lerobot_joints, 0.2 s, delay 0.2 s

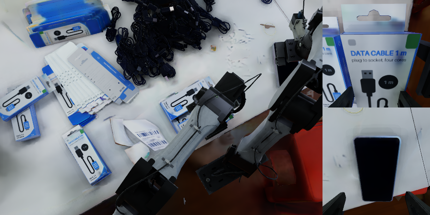R joints -60 114 86 -64 0 -34, 182 -526 65, -1 2 -100, -44 -90 -2, 92. L joints -69 126 107 -70 0 20, 155 -195 75, 1 -3 -100, -100 -1 -1, 62. Camera 75 -6 1078, 17 -10 -98, -49 -87 0
{"right_j1.pos": -60.1, "right_j2.pos": 113.8, "right_j3.pos": 86.3, "right_j4.pos": -63.9, "right_j5.pos": -0.3, "right_j6.pos": -34.3, "right_grip.pos": 100, "left_j1.pos": -69.2, "left_j2.pos": 125.9, "left_j3.pos": 107.4, "left_j4.pos": -69.5, "left_j5.pos": 0.1, "left_j6.pos": 20.2, "left_grip.pos": 67}

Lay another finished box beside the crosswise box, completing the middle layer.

{"right_j1.pos": -60.1, "right_j2.pos": 113.8, "right_j3.pos": 86.3, "right_j4.pos": -63.9, "right_j5.pos": -0.3, "right_j6.pos": -34.3, "right_grip.pos": 100, "left_j1.pos": -69.1, "left_j2.pos": 127.2, "left_j3.pos": 102.9, "left_j4.pos": -66.6, "left_j5.pos": 0.1, "left_j6.pos": 20.3, "left_grip.pos": 89}
